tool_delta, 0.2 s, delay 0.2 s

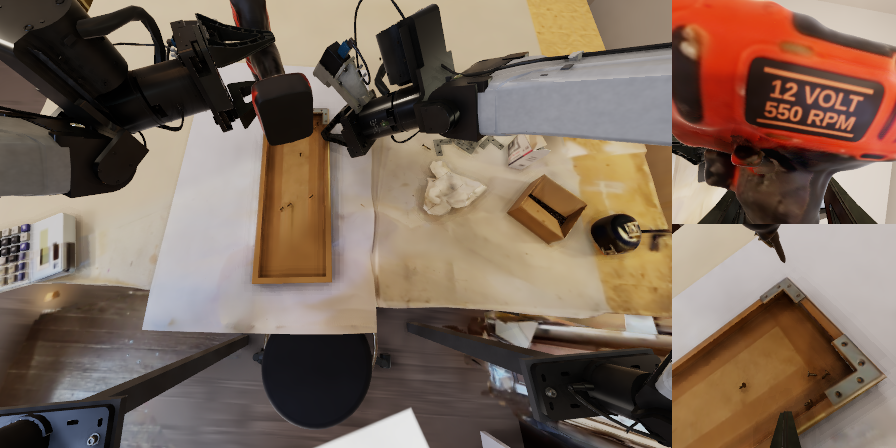R -2 380 287, -74 64 19, 47 30 83, 0. L -74 239 282, 91 1 41, -6 -99 15, 56. Camera 414, 3 96 29, 100 -4 0

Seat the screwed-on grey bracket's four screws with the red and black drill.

R495501503500497501500 L504488504502500497459
